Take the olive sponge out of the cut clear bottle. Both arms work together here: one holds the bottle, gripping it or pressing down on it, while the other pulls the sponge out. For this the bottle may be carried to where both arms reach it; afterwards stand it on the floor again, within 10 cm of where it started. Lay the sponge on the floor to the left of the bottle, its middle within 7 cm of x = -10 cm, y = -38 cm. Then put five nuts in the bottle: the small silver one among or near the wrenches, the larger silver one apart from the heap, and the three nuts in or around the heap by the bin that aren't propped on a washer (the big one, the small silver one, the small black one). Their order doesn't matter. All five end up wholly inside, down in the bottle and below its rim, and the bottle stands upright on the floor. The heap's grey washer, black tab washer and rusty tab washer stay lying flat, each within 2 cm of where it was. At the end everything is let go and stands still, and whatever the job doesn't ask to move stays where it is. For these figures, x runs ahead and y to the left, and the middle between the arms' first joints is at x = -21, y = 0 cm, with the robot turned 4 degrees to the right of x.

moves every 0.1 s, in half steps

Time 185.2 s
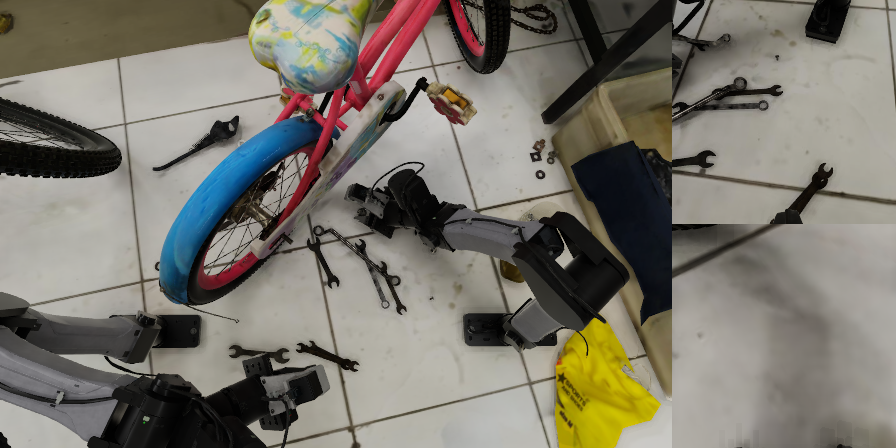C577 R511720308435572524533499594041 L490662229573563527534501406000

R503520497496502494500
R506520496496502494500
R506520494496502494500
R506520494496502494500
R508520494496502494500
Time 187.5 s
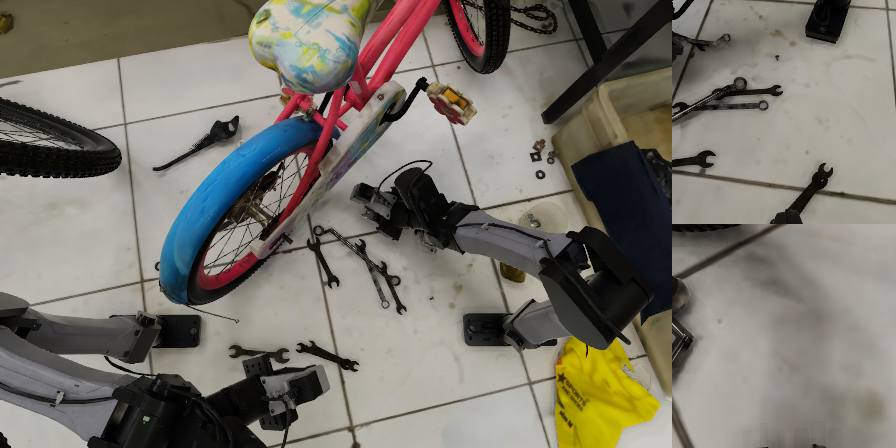C577 R516711306437574524534499594019 L490662229573563527534501406000

R587388478498500493500
R593434474492496487500
R593464474487494481500
R565472475491492489500
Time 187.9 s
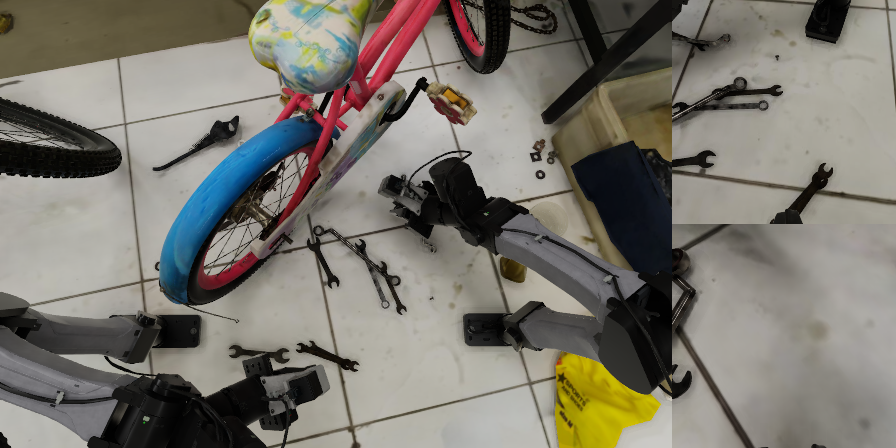C577 R531702305444580524538499592019 L490662229573563527534501406000

R561466480495490490500
R564464483497488491500
R579462490497490489500
R560464490498490493500
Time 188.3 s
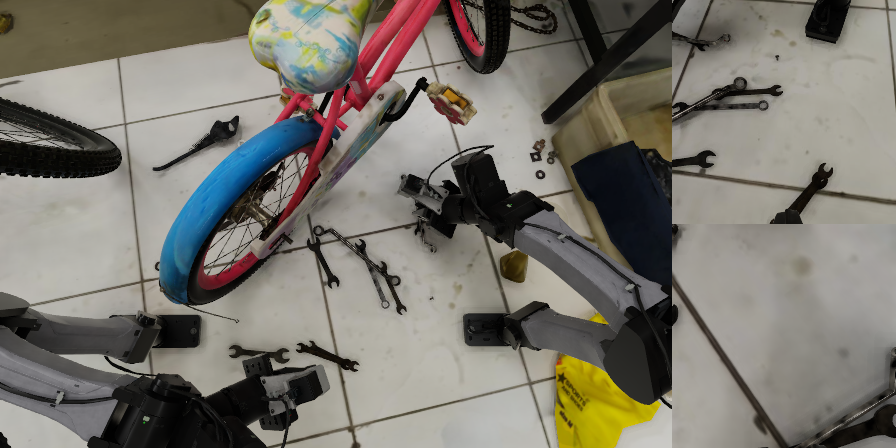C577 R543701304452585520538500592019 L490662229573563527534501406000

R559466486498488493500
R564468483497488491500
R580466486497490489500
R561464486499490491500
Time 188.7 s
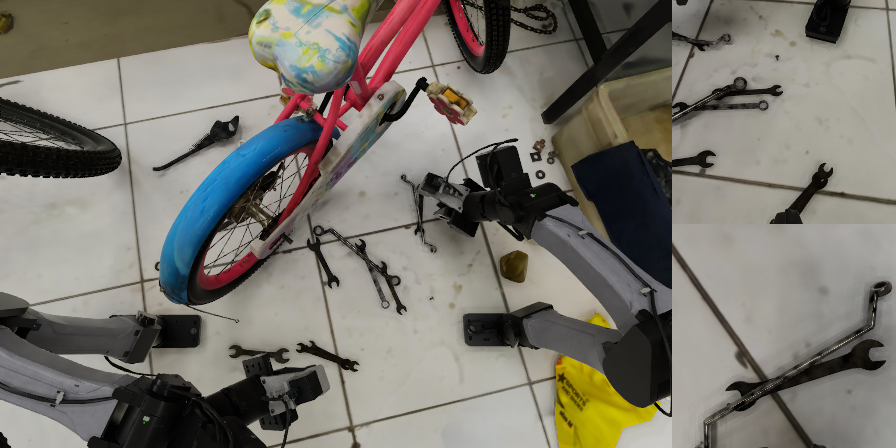C577 R555700304459590516538501593019 L490662229573563527534501406000

R562466485499488491500
R571470483498488487500
R587472486497492484500
R568472486498492487500
